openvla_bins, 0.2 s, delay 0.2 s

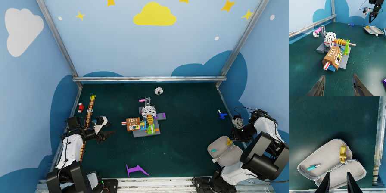R 521 248 854, -7 56 83, 99 15 -1, 30. L -179 169 791, 83 -17 54, 49 69 -54, 47. Camera 906, 2 -63 -78

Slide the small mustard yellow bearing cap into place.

131 127 130 122 132 129 87 128 128 128 128 128 128 128
